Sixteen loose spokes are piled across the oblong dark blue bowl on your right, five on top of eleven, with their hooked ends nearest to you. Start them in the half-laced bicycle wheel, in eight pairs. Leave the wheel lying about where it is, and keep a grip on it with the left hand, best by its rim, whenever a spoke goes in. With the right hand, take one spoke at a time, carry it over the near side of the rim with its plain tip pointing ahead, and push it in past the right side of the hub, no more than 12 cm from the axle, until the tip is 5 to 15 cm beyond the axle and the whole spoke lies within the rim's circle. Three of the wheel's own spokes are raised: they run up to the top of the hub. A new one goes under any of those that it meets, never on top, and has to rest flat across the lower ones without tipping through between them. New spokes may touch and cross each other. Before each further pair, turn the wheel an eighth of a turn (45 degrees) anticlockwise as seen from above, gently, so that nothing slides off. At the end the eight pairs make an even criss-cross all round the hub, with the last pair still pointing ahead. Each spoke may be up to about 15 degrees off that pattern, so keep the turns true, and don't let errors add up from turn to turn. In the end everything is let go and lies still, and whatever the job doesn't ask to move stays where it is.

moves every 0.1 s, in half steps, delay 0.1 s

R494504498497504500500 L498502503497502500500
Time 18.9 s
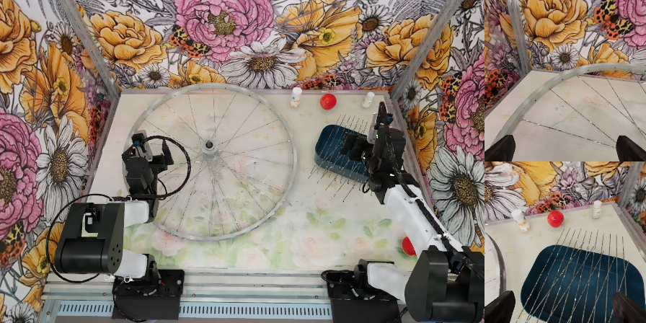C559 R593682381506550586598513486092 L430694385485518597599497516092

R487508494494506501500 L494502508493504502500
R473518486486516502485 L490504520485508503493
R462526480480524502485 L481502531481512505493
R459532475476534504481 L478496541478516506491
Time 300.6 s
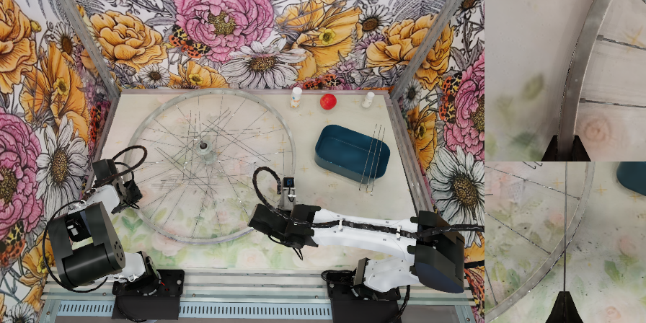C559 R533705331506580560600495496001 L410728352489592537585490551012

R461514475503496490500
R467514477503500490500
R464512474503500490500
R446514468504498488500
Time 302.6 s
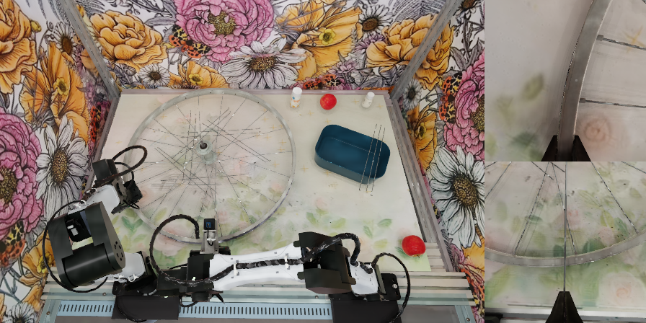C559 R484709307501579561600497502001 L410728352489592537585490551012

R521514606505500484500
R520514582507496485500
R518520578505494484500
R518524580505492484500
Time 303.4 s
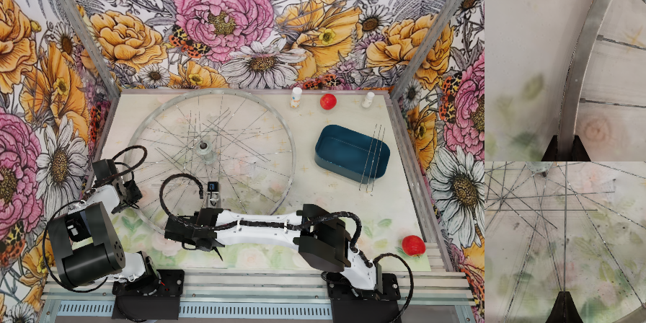C559 R485709334504578563600496498001 L410728352489592537585490551012

R517540569500494484500
R519546566500496484500
R519548553498496483500
R515550540497494485500
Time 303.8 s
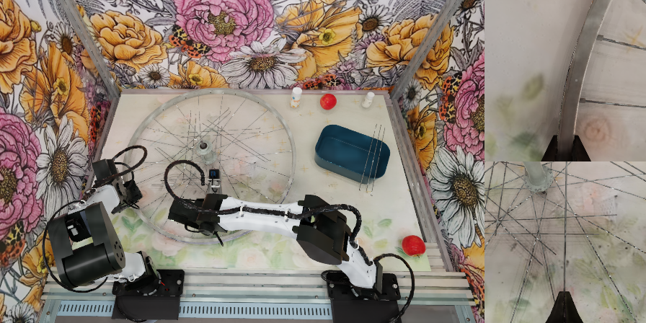C559 R486710343504577564600496499001 L410728352489592537585490551012

R513550528496494486500
R513548523496496486500
R517550521494496488500
R518552519494498488500
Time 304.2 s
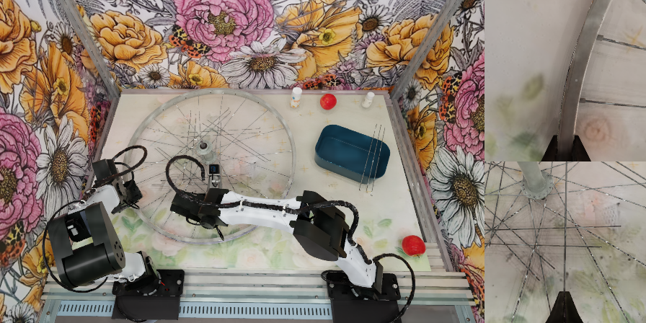C559 R485712348504576564600495500001 L410728352489592537585490551012

R518550519494498488500
R519550512493498487500
R520554510491498485500
R520554510493498487500
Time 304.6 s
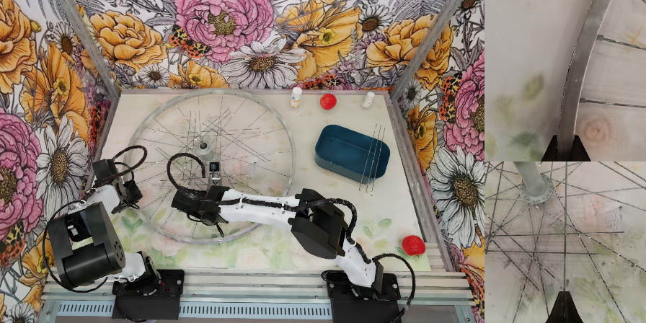C559 R485713350504576565600495500001 L410728352489592537585490551012

R518548509493498487500
R518546506493498487500
R519544502493498487500
R519542502491498488500
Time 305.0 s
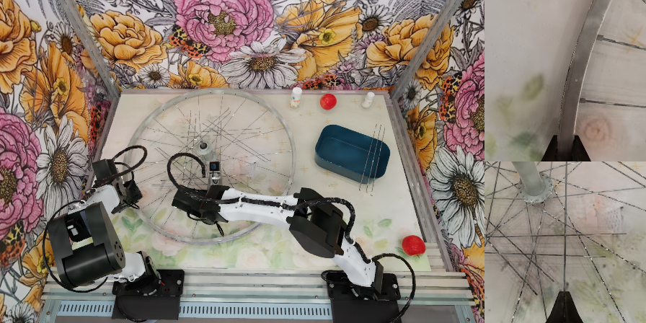C559 R485714351504576565600494500001 L410728352489592537585490551012

R519540502493498489500
R519540502493498489500
R517538501493498489500
R514530498495498491500
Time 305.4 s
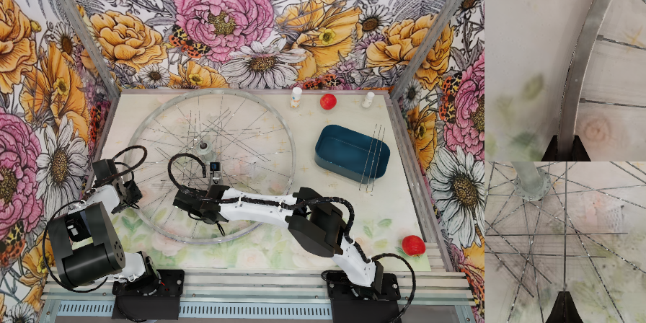C559 R486716351505577564600492501001 L410728352489592537585490551012

R507516498497500495500
hold
R500496500
R500496500
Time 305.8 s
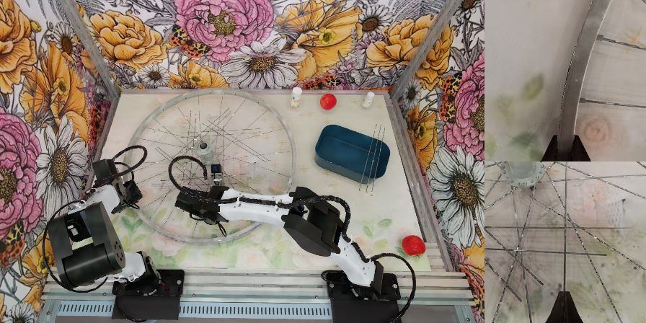C559 R488720351508578562599489502001 L410728352489592537585490551012

R498496499
R497496500
R497496500
R497494500
R497494500
R497496500
R497496500
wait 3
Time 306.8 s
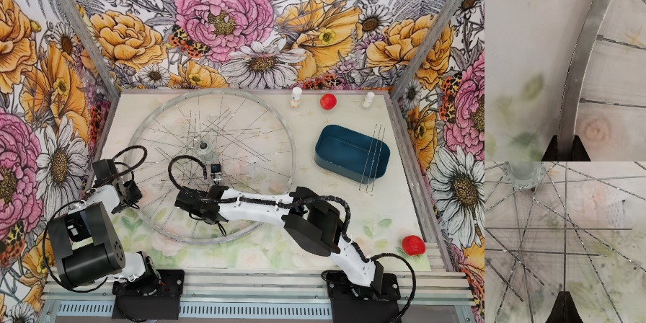C559 R487719351507578562599489501001 L410728352489592537585490551012

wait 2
R500504500
R500508500
R500512500
R500518500
R500518500500498500507
R503518500500498500507
R503516500501498498511
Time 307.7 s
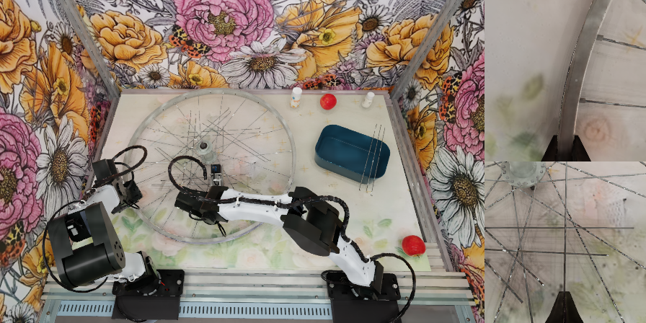C559 R487720352507578562599490501002 L410728352489592537585490551012

R507516498500498497508
R507512498
R507512498
R507514498
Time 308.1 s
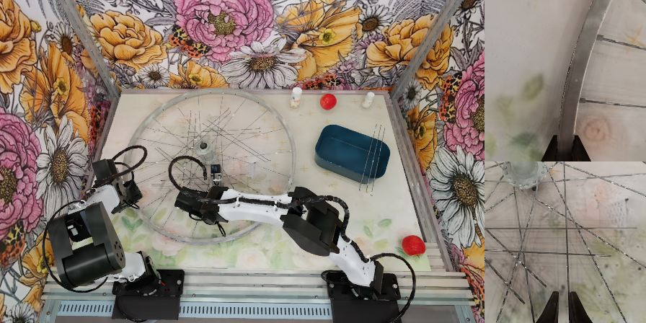C559 R487720352507578562600490501011 L410728352489592537585490551012

R507514498
R507508498 L500500500500502500514
R504502498
R500484500 L498502499499502502519
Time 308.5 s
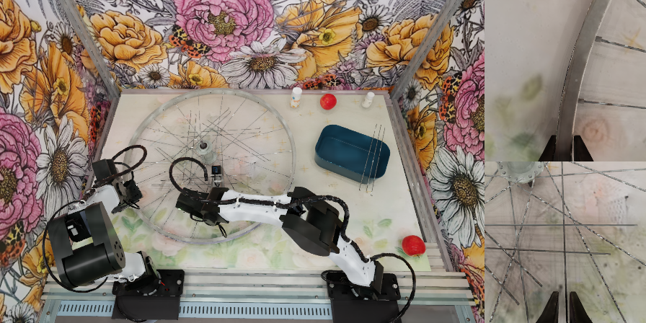C559 R488722351508578562599490501011 L410728353490592538585488552020

R498472499 L496506489493502505510
R496442499 L496498486492502504507
R491412498 L496488486492502504500
R503404505502502504500 L496466489492502504500
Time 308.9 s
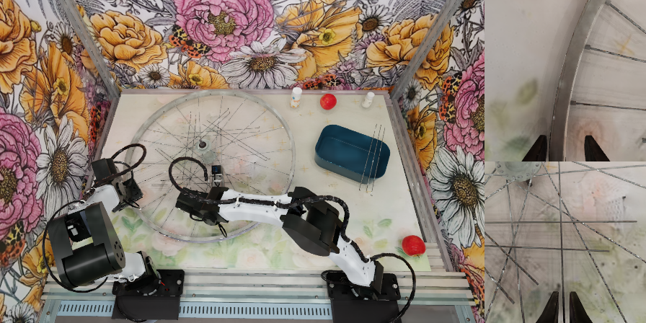C559 R488720351508578562599488501011 L411727354491591540585486551035

R525410507 L496448489493504505500
R560430514500506503505 L488454506493512505500
R581438523501510506505 L482472516492520504500
R581450526501510506500 L482494516489524501500
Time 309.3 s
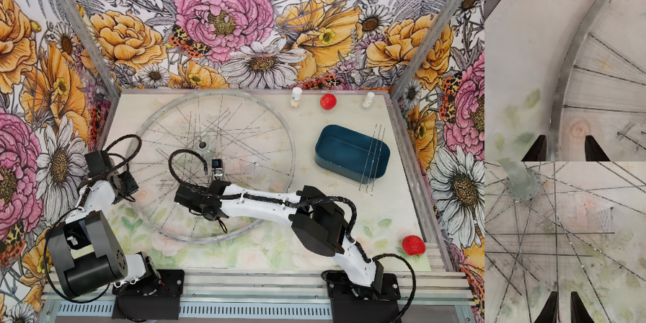C559 R491712352510578562599488500015 L408718357489589543586486549036

R576458529501510508500 L484512523487530500500
R569460526500508510500 L487518530488536499500
R574462525500508510500 L484516543492538501500
R550460521501504511500 L491514528493532499500
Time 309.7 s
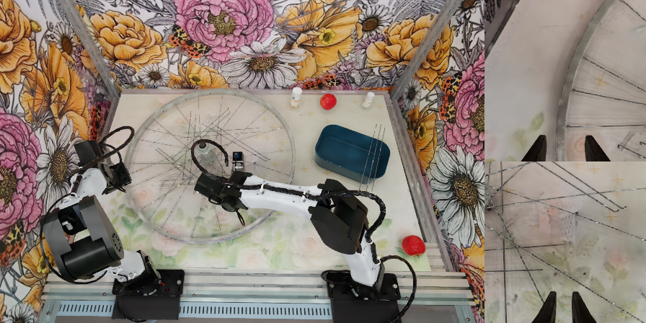C559 R506711356515579560599486493016 L404716364493590543591488540036

R551460520502504514505 L497514530494530501500
R555464518502504514505 L500516533493532499500
R572466518500506513500 L497520546493534499500
R559464519501506511500 L500520536493528499500
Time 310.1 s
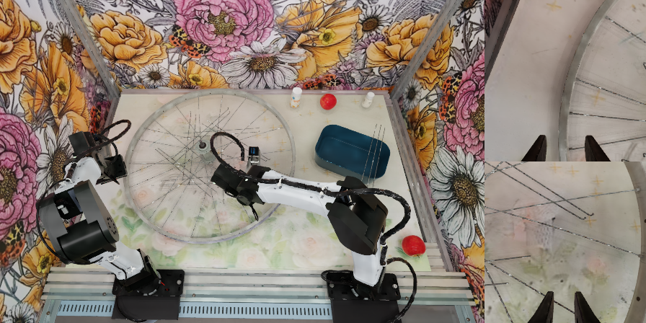C559 R517709359517580558599488488021 L401715372498589545595488527036

R558462517503506512500 L502520530493528499500
R559466513503504512500 L506520528491528498500
R574468512501506511500 L504522537492528497500
R557466512503504510500 L509524525492524497500
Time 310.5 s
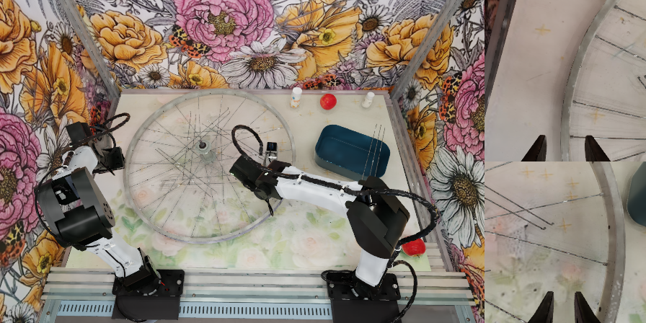C559 R529708361519580557598489483021 L399715380502589546598489516036

R554466512504504511500 L512526520492524497500
R558472510503502510500 L517524521491524498500
R575476508501504511500 L514524531491526498500
R557474509503504510500 L515524520491522498500
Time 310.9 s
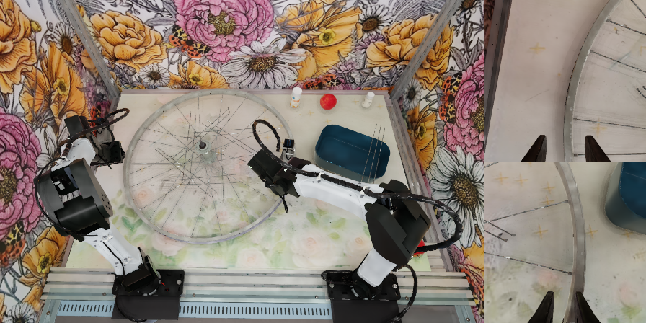C559 R540706362521581555597490478021 L398714386505588547599490508036

R552474505504502511500 L521526519491522495500
R553476504504502511500 L525526520491524495500
R572482498503504510500 L525526533491526495500
R559478503503504510500 L525526523492524497500
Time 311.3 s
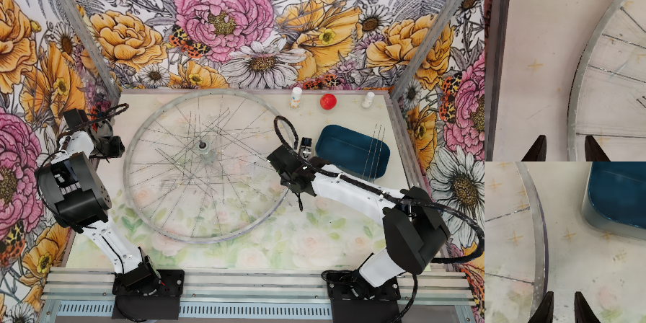C559 R552706363522582553596491474021 L397714392508588547600491501036

R555478505504502511500 L527528521490524497500
R556482503504500511500 L527530521490524497500
R574484500504502508500 L525528533491526495500
R557482502504502508500 L525530523491524495500
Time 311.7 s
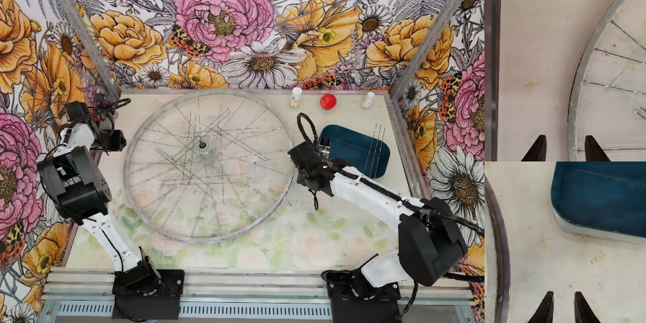C559 R564706362524583551595492469021 L397713399511587548599492492036

R552480502505500509500 L530530521491526495500
R556484500505498509500 L534532522490526497500
R574486497505500509500 L537530531490530497500
R548482500507498508500 L535532520488524496500
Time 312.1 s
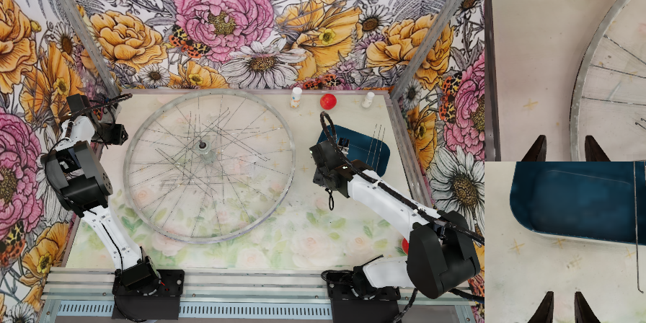C559 R576706361525584549593493464021 L398713405515587548598493484036

R543482503508496506500 L535534517489524494500
R548484504507496508500 L536534516489524494500
R561486500507498508500 L535534523489526494500
R558486500508500506500 L537534521488526496500
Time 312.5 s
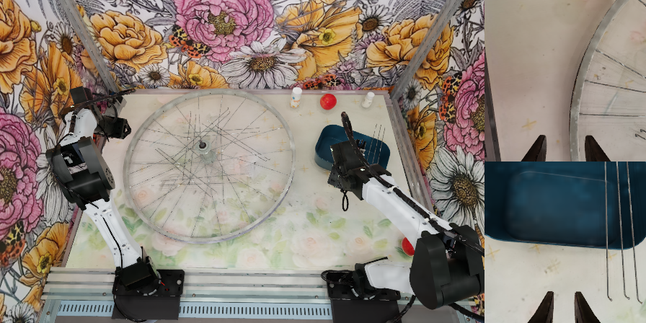C559 R587706360526585547592494460021 L400712412518586547597493475036

R539488505508494506500 L537536514488524496500
R527492508509492505500 L535536504487520494500
R521490509511494506500 L531538499487518494500
R514488508511494506500 L528538497487516494500
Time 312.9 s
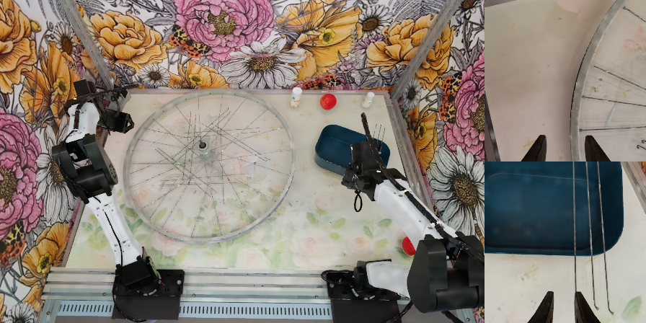C559 R596708358526585545591494458021 L402712417521586546594494468036

R509486512512494504500 L528538494487514494500
R504488514512494504500 L527540491487512494500
R500494513512494504500 L527538491489512494500
R503496512512494504500 L526540490489510494500
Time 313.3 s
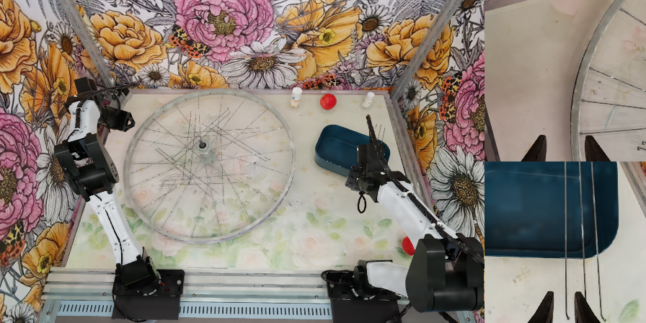C559 R599709358526586545591495458021 L402712418522586545593494465036

R500492513512494504500 L525538491489510494500
R499488514512496504500 L523538490489508494500
R498488516512496504500 L523538490489508494500
R496486515510496503500 L523538490489508494500
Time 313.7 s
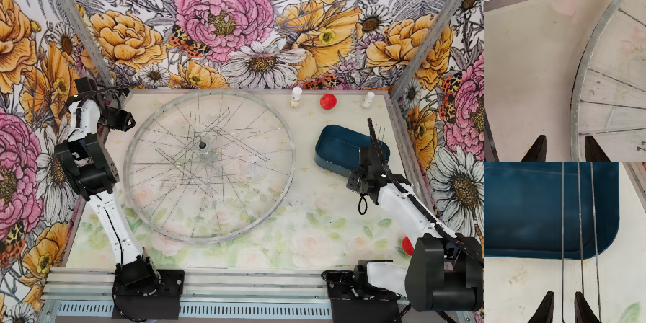C559 R600711358525586545591496459021 L403712418523586545593494464036

R496488512510496503500 L523538490488508496500
R496486512510496503500 L520534490488508496500
R496486512510496503500 L513522493492506497500
R496486512508496503500 L504506495
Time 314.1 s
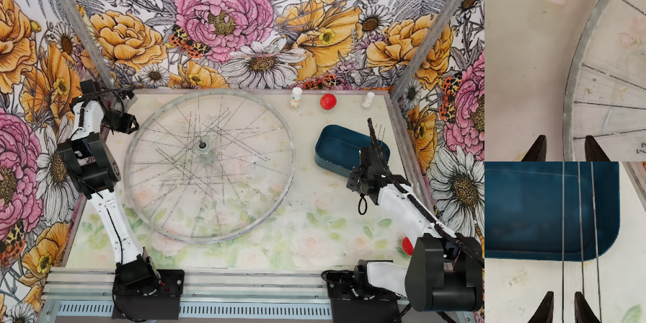C559 R600711358525585546591496459021 L405716417526588540592490462036

R496484512509496505500 L498496499
R497484510508498503500 L497494500
R498486509507498501500 L497494500
R498488506 L497494500
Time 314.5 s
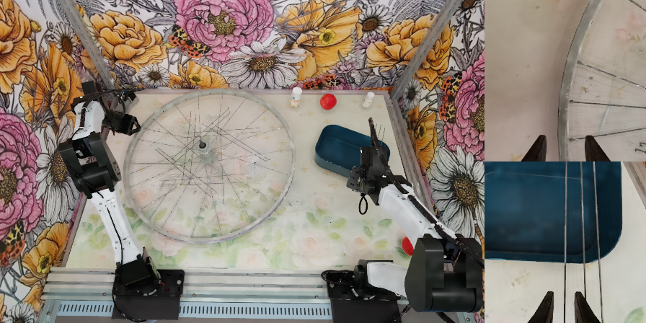C559 R599711359523585548591498460021 L406717417527588539591489460036

R499492504 L497494500
L499494502
L499494502
L499494502
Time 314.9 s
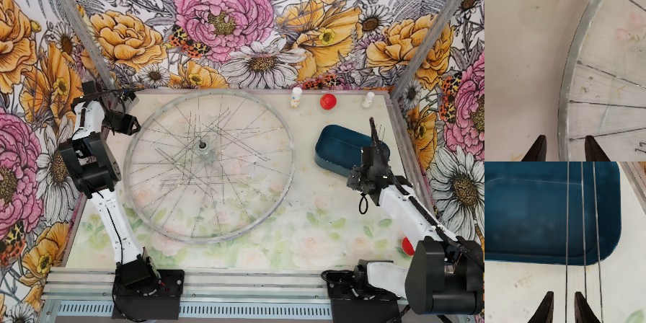C559 R599710359523584550592498460021 L406717417527588539591489460036

L499494502
L500494500
L500496500
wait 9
R500504500 L499506502
R500510500 L499516502
R501514498 L500528503
R503520500 L503538500
R504526495 L504542501
R503532492 L503544502
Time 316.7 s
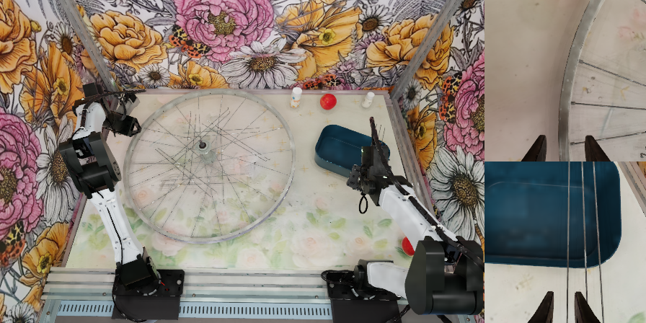C559 R599709360523583551592499460021 L406720417527588539591490460036

R502534491 L502542504
R503532492 L500542503
R503532492 L503542502497498500495
R503532492 L503542502497498500495
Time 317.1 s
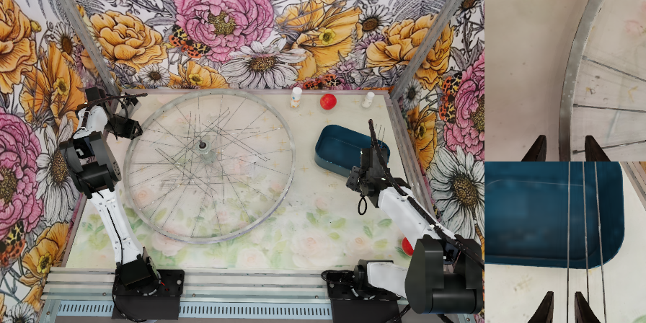C559 R599711360523583551592499460021 L406723417527588540591490460035

R503530492 L502540501496498499492
R502526491 L504542498496498499492
R502524491 L504540495493498499492
R503522490 L504540495493498499492
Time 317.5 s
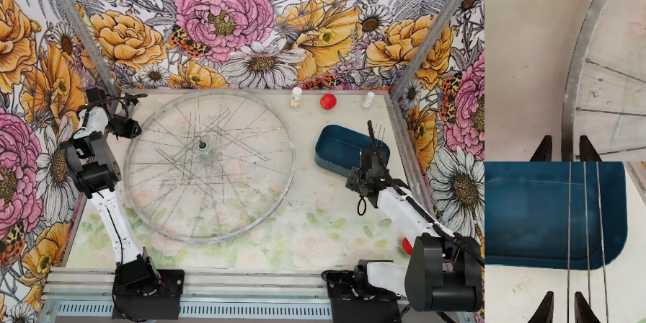C559 R599712360523582552592499460021 L406724418526587542591492460025

R503524490 L504536495493498499492
R503524490 L504536495493498499493
R503520490 L504536495493498499500
R502512494 L502534494493498499500
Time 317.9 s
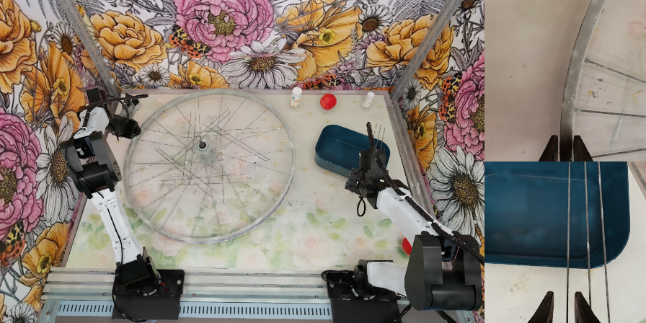C559 R599714360523583550592499460021 L406724418526587542591491460015

L499532494493500499500
L499526494493500499500
L498514496
R500500500499500502495 L498500499499500502495
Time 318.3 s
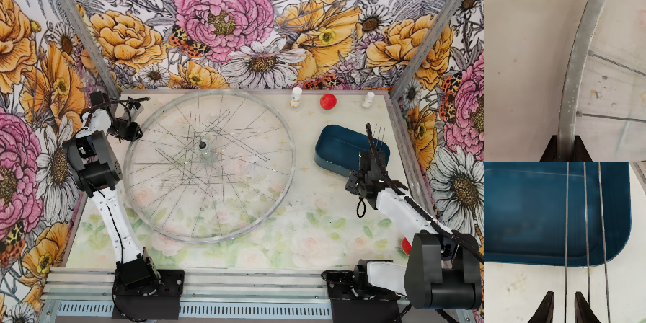C559 R600715359523583550592498460021 L407729417527588539591489461014

R500500500499500502495 L497490500502500501495
R498500499499500502492 L497490500502500501495
R497500500499498502493 L497490500503500500495
R497500500500498500494 L500490500503502500495
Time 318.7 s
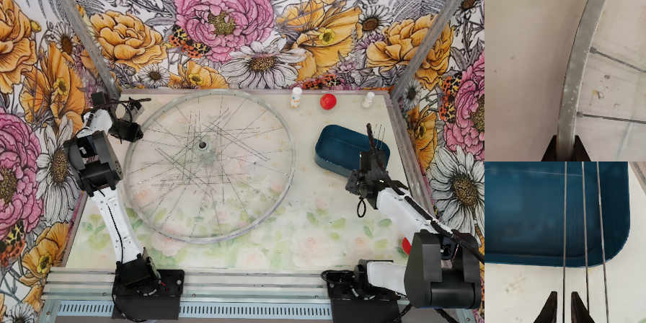C559 R600715359523584550592498460012 L407730417526589538592490462012

R498500499500500500495 L503490500501502498506
R498498499500500500495 L503490500
L503490500
L503490500
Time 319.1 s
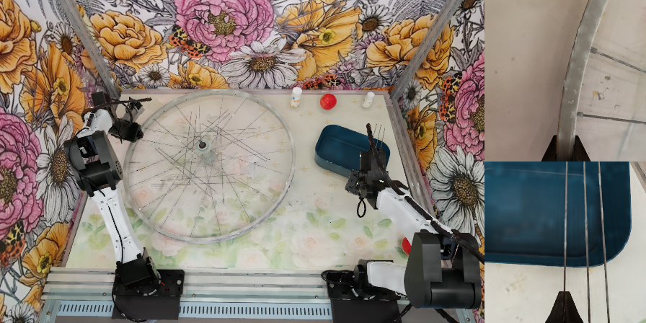C559 R600715359523584550592498460001 L407730418526589538592490462012

L503492500
L503492500
R500486500 L503490500
R500476500 L503492500
R494458485 L502490501
R489444479 L502492501
R489444479 L502492501
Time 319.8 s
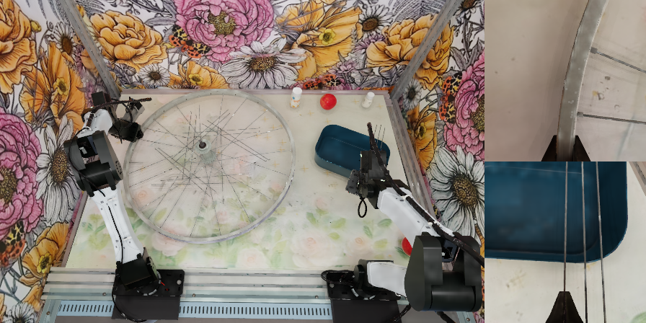C559 R600713358523584548592498460001 L407730418526589539592490462012

R489452479 L503494500
R490466477 L501494498
R493470477 L502496497
R496470482 L501496498
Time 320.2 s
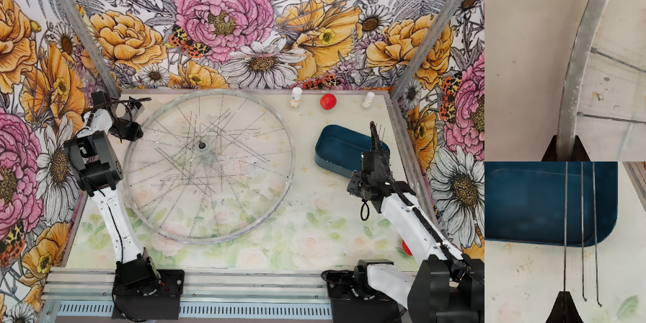C559 R597708354522585549592498462001 L407729418526588539591491461012

R497468488504506498500 L501496498
R497470490506506499500 L501496498
R498470493506504499500 L501496498
R501468493507504498500 L501496498
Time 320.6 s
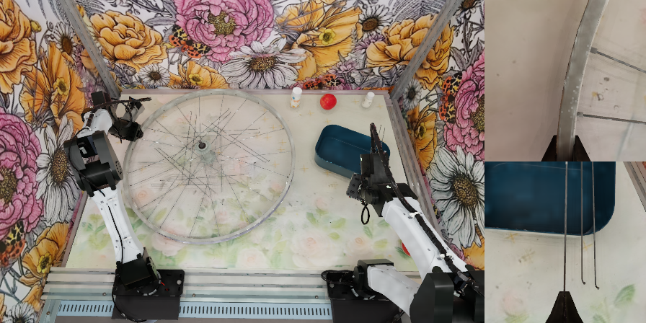C559 R596706350521585548592498462001 L407729418526588539591491461012

R501470496507504498500 L501496498
R502472501507504498500 L501496498
R503476505505506497500 L501496498
R504478508505506497500 L503496500
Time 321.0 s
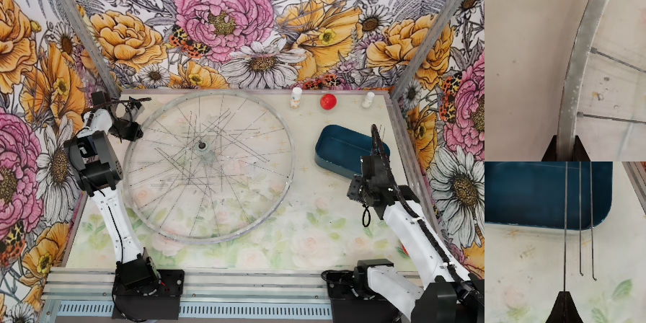C559 R595704349521585548592499462001 L407729418526588539591490461012

R503480510507504498500 L503496500
R504482508507504498500 L503496500
R504484508506504499500 L503496500
R502488507
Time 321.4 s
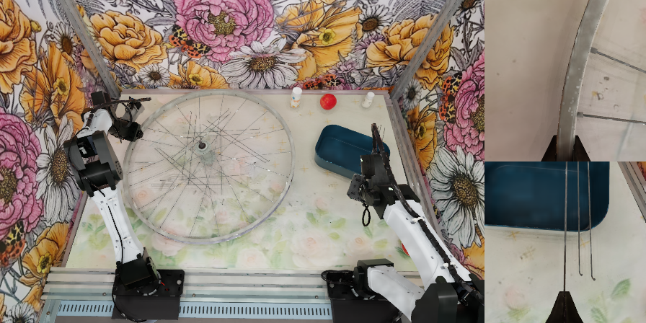C559 R596703349522585548592498461001 L407729418526588539591490461012

R502490504
hold
hold
hold
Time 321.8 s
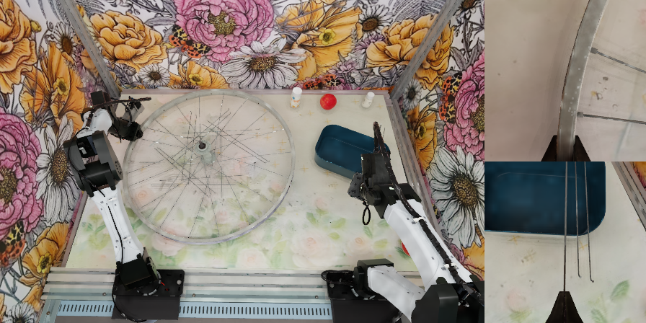C559 R596702350523584550591499460001 L407729418526588539591490461012

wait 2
R487502497500496500500
R474504495500494497500
R447506489500490497500
R431510481500490497500
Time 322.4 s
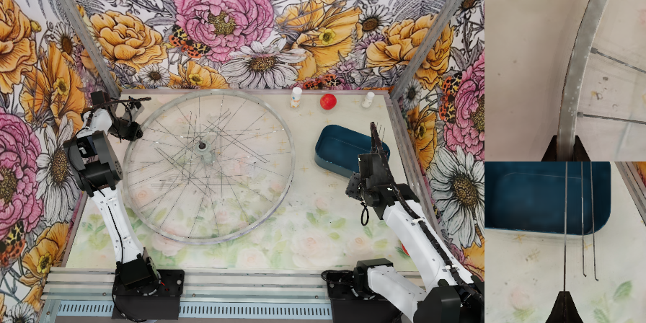C559 R593701350522583551593499463001 L407729418526588539591490461012

R423512475498492496500
R427514470499494494500
R432516470499496494500
R434518471499498492500
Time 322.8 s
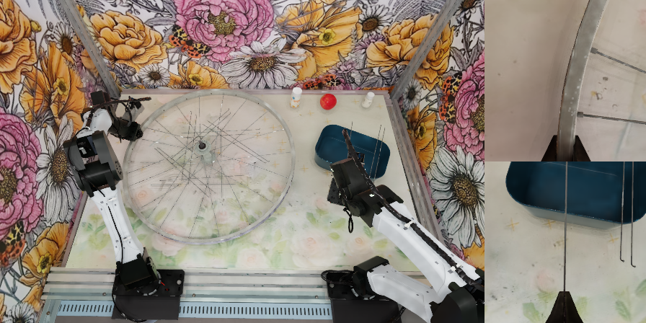C559 R578701347516582555596498474001 L407729418526588539591490461012

R463516479498504493500
R462512480499504492500
R455506480502502494500
R458506482502500494500
